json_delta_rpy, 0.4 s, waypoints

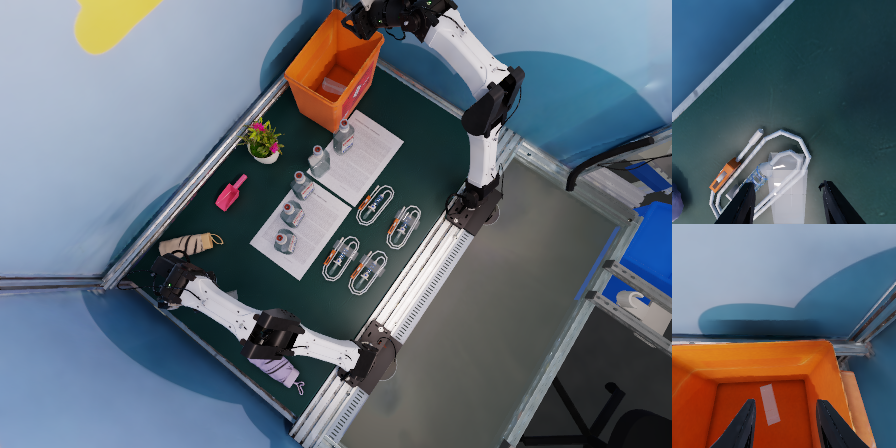R 589 -399 298, 83 0 -56, 1 -100 0, 40. L 472 454 58, -6 38 -92, 81 -52 -27, 49. Camera 211 167 941, 11 -14 -98, -80 -60 0

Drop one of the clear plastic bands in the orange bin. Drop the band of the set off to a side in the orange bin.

{"right": {"position": {"x": 0.0, "y": 0.0, "z": -0.2}}, "left": {"position": {"x": -2.1, "y": 17.2, "z": -35.7}, "rotation": {"roll": -0.7, "pitch": -2.0, "yaw": 0.5}, "grip": 0.54}}
